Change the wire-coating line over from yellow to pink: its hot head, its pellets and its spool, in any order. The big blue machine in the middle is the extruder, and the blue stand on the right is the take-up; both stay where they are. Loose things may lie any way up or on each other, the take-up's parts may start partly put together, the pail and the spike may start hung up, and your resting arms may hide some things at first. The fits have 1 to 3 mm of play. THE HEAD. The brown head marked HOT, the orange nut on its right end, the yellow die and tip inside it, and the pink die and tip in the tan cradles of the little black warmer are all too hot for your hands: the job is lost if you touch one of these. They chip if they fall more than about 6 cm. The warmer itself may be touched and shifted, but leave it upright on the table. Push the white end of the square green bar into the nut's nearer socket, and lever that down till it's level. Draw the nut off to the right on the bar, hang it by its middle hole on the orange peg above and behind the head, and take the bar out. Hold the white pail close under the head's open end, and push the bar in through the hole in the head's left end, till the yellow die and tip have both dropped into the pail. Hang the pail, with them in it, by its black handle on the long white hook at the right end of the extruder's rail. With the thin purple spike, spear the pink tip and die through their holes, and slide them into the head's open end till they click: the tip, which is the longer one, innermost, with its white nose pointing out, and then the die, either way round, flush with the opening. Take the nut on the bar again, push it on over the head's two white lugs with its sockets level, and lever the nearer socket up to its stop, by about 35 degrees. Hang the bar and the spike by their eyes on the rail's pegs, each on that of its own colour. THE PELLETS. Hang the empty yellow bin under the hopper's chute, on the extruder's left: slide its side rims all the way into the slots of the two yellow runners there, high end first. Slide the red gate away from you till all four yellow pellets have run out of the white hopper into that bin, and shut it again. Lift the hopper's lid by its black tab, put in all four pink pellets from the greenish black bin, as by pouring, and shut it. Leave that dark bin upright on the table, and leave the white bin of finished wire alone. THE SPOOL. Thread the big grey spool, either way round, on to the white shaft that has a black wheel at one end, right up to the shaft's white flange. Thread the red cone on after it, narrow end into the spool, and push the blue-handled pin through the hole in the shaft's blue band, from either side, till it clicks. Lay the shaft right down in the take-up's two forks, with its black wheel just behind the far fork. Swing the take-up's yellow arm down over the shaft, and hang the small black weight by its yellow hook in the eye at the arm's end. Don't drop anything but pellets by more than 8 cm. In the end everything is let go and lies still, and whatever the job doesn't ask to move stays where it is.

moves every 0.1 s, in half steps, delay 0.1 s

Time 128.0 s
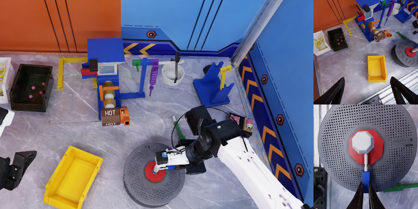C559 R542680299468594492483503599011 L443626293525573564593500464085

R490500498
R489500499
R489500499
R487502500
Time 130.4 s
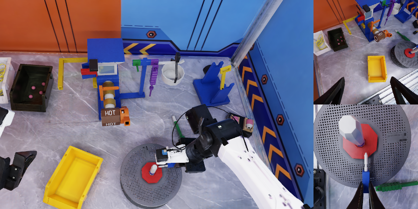C559 R542680300467594494486501599011 L443626293525573564593500464085

R516504481
R516504481
R511504482
R507504486
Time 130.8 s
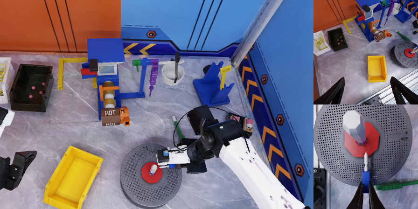C559 R543680299467594493486502599011 L443626293525573564593500464085

R503504492
R503502497
hold
hold
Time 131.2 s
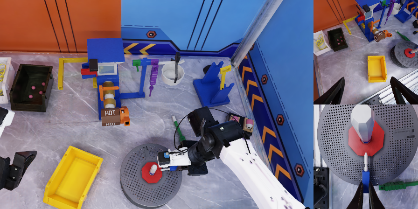C559 R544680298468594492486504599011 L443626293525573564593500464085

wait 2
R493502498502502496490
R489502496502502496490
R485502495502504493490
R486504499503504492490
R487504503503504492490
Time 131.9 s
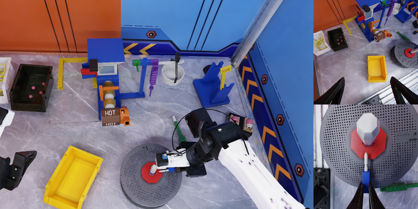C559 R542680296469595491485505599011 L443626293525573564593500464085

R487502506505504493490
R489502509503504495490
R492502509505504496490
R495502512505504496490
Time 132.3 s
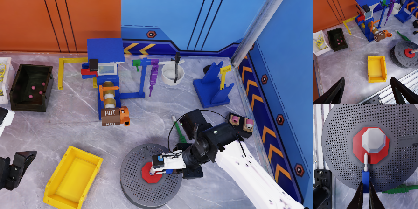C559 R540680295470595491486505599011 L443626293525573564593500464085

R496502514505502496490
R498502513
R498502513
R496500511
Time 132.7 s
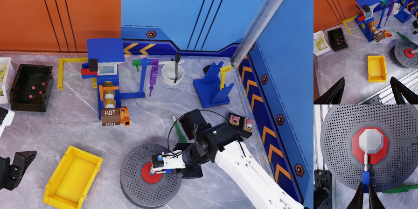C559 R540680296471595492487504599011 L443626293525573564593500464085

R498500510
R498498507
R498496507
R498496504
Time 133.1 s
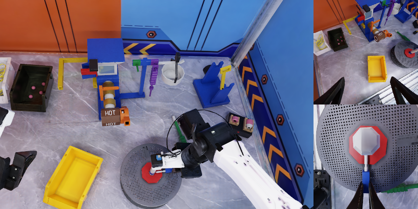C559 R540681297472596492487504599011 L443626293525573564593500464085

R497496503
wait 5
R505500503
R509500508501500502490
R513500509
R512500508
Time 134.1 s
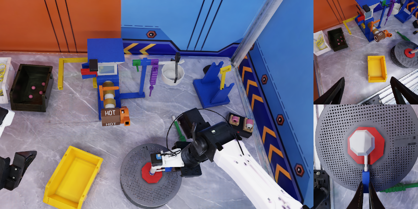C559 R540681298472596493488503599011 L443626293525573564593500464085

R507500505
R499498498
R492498494
R489498491497498503490
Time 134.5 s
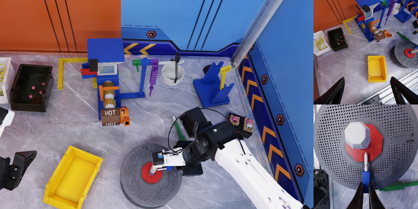C559 R541681298472596494488503599011 L443626293525573564593500464085

R492498494
R496498495
R497500497
R496500495
R496500495
R496500495
R496500495
R497500497
R499500496
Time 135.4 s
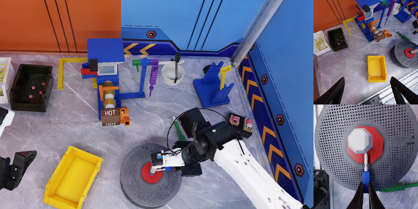C559 R540680298471596493487503599011 L443626293525573564593500464085

hold
hold
hold
hold
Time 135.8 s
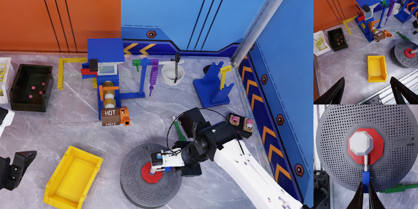C559 R539680297470595493487503599011 L443626293525573564593500464085

hold
R499502498
R496502498
R493500498502502499490
R490500498
R490502498
R490502501
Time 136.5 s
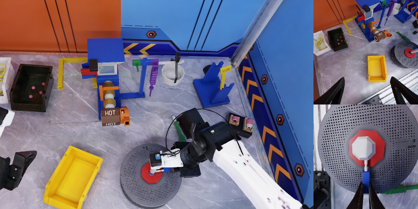C559 R538680297471595492487504599011 L443626293525573564593500464085

R490502501502502499490
R490502504
R491502505
R494500508
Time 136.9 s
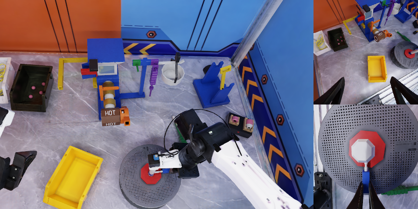C559 R537680296471595491488505599011 L443626293525573564593500464085

R495500507
R495500507
R495500507
R495500507
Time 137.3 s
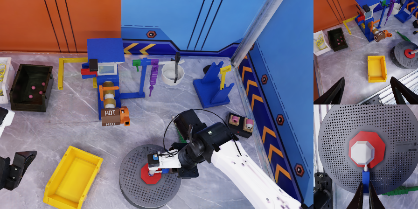C559 R537681296471595491488505599011 L443626293525573564593500464085

R497500508
R498500507
R500500506
R501500504
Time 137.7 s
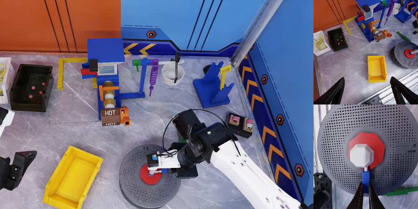C559 R537681296471595492488505599011 L443626293525573564593500464085

R501500504
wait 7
R493498501502502499490
R486500499
R479500497502504499490
R475500495500506500490
R482500497501506502490
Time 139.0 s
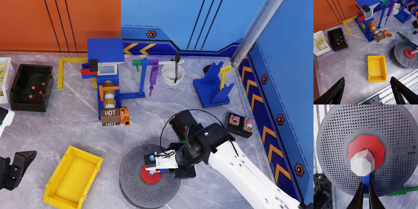C559 R535681296473596493489504599011 L443626293525573564593500464085

R482500497500506503490
R482500497
R482500497
R479500497500504503490
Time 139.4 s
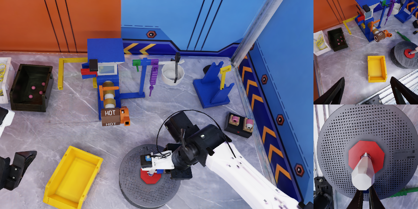C559 R532681295473596494491503599011 L443626293525573564593500464085

R480500496
R480500496
R486500496
R490500498
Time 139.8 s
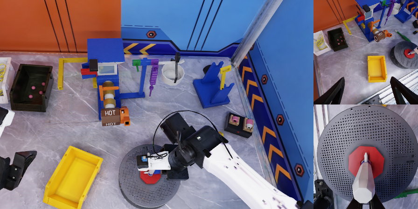C559 R531681295473596495492503600011 L443626293525573564593500464085

R490500498
R493500498
R493500498
R493500498
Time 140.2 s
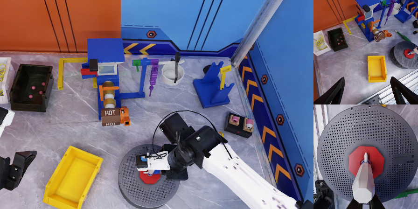C559 R530681295473596495493503600011 L443626293525573564593500464085

R493500498
R493500498
R493500498
R496500498
R496500498
R497500497
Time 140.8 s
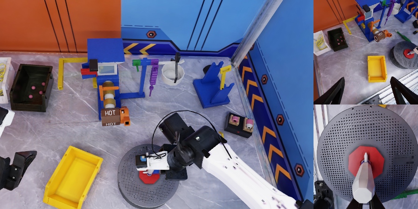C559 R530681295473596495492503600011 L443626293525573564593500464085

hold
hold
hold
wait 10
R500500497499502498524
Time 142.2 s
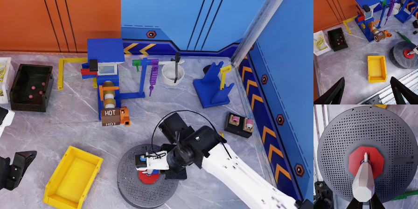C559 R529681295472596495492503600011 L443626293525573564593500464085

R500500497499502498524
R502500499499500498519
R507502502
R508502503
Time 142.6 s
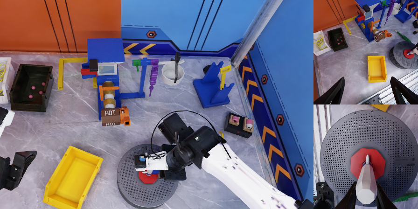C559 R528680294470595494492504600033 L443626293525573564593500464085

R508502503
R507502502
R507502502
R505502503
R505502503
R504502502
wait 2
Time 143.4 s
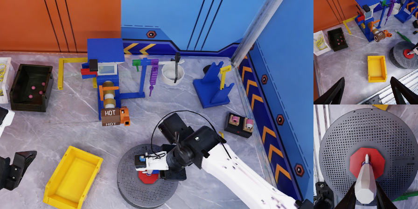C559 R529681295471596494492503600033 L443626293525573564593500464085

hold
hold
hold
R509474498499502498500
R516448497497502497500
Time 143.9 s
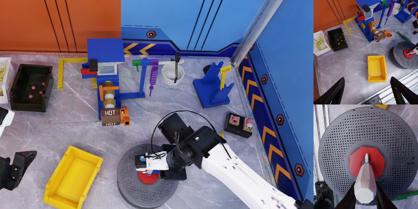C559 R529681295472596494492504600033 L443626293525573564593500464085

R510422499502502493500
R503410500505502490500
R489438494502500487500
R481470487500500487500
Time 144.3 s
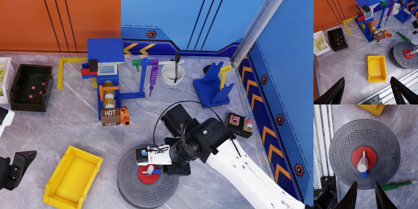C559 R528667297473596499492499600033 L443626293525573564593500464085

R481494487495502488500
R482498492498506491500
R482492500502506496500
R482490500503506497500
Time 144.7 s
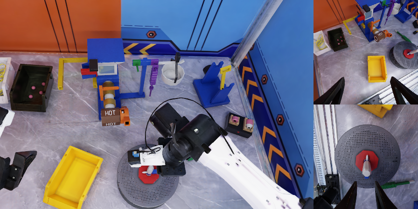C559 R525667294479598496490502600033 L443626293525573564593500464085

R481490503
R480490501
R480490501
R486492502
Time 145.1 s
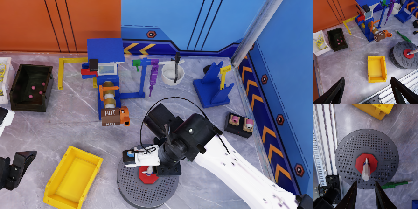C559 R523666295480598497491501600033 L443626293525573564593500464085

R491494502
R496494501
R496494501
R496494501
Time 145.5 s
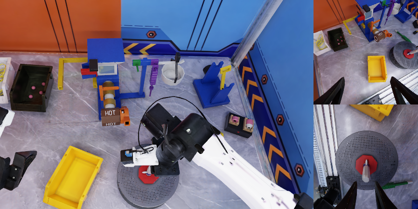C559 R522666295480598497492501600033 L443626293525573564593500464085

R494496502
R496498501
hold
hold
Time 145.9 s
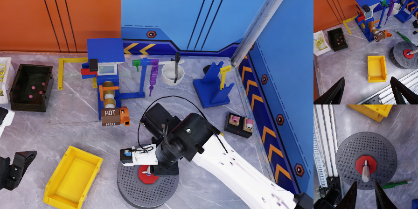C559 R522665295480598498493501600033 L443626293525573564593500464085

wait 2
R499512498500502500500
R497524500500506500500
R497532497497508500500
R499536498497508500500
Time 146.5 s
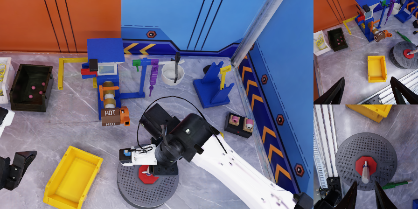C559 R521667295480598498495501600033 L443626293525573564593500464085

R499526498
R497524500
R497524497
R497528497
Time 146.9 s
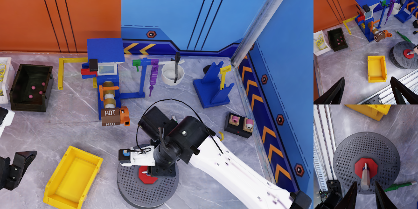C559 R521670295480598498497502600033 L443626293525573564593500464085

R497528497
R499522498
R502516499
R502512499
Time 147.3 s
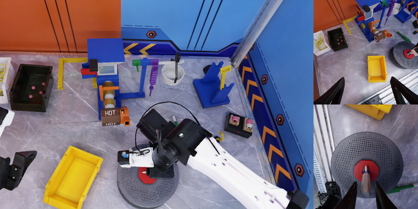C559 R520672295480598498497502600034 L443626293525573564593500464085

R503512497
R505512496
R505512496
R505508496
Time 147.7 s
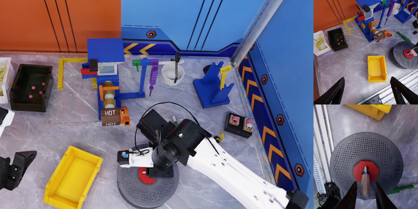C559 R520673294480598497497502600034 L443626293525573564593500464085

hold
hold
hold
hold
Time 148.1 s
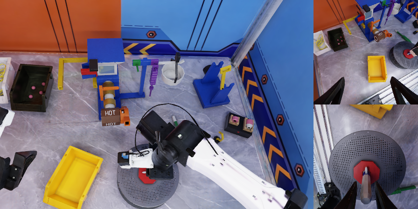C559 R521674294480598497497502600034 L443626293525573564593500464085

hold
hold
hold
hold
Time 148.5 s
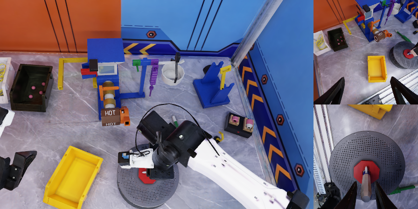C559 R521673294480598498497502600034 L443626293525573564593500464085

R500500500499500498473
R500500500499502498473
R500500500499500498486
R500500500499500498491
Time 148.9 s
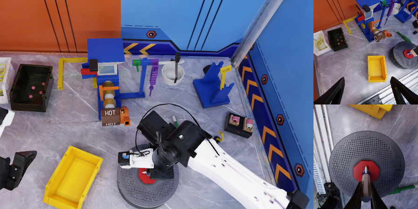C559 R521673294480598498497502600016 L443626293525573564593500464085

R500500500499500498491
R500500500499500498491
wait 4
R498460501
R500420500
R500390500
R502378499502502506490
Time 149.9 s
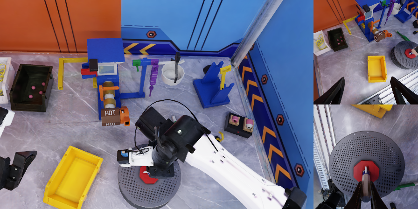C559 R520665295482598496497503600016 L443626293525573564593500464085

R516410497501508510490
R529446494498514513490
R534468494493518517490
R530464495497518524490
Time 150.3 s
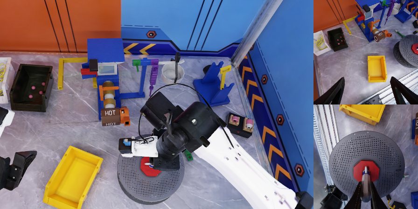C559 R523655296479598498503503600016 L443626293525573564593500464085

R526456499499522535490
R521456503500526543490
R522456507501528547490
R518454511502528548490
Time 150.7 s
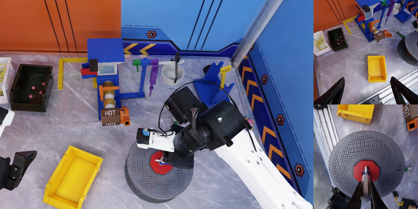C559 R531651298468595500519506598016 L443626293525573564593500464085

R512450514504528550490
R509448516505528551490
R507446518505528554490
R507444518505526554490
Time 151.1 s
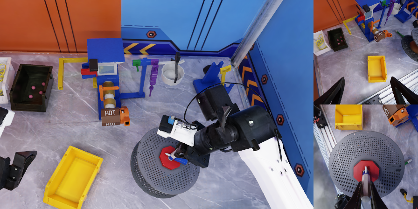C559 R538648300455589506537512592016 L443626293525573564593500464085

R507442518507526554490
R504440517509524556490
R503438516510524555490
R502434517512524556490
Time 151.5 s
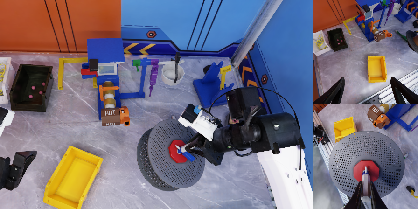C559 R545644303443581515552520583016 L443626293525573564593500464085

R503434519512522556490
R504432520513522558490
R504432520514522556490
R503432519514522556490
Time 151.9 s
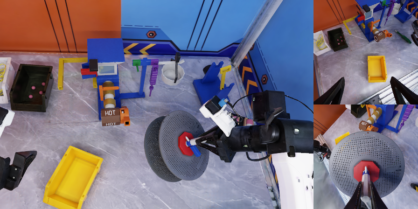C559 R551639307435571527563531571016 L443626293525573564593500464085

R500432518515520554490
R497434518515516551490
R494438518517512547490
R485446513518504540490
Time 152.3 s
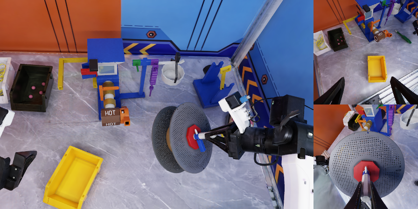C559 R556636309431563536569541560016 L443626293525573564593500464085

R484448512519502537490
R484446509519502534490
R488444510519504534490
R489444512520504533490
